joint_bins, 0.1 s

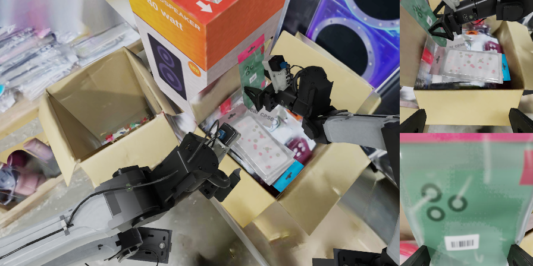R joints 29 123 64 40 -21 -5, 460 14 516, 60 74 -30, 77 -64 -3, 82. L joints -56 51 42 -33 -12 -11, 189 96 616, 58 -48 -65, -64 -77 0, 92. Camera -3 101 1200, 39 7 -92, 11 -99 -3

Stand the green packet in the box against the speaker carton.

128 128 128 128 128 127 188 128 128 128 128 128 128 255
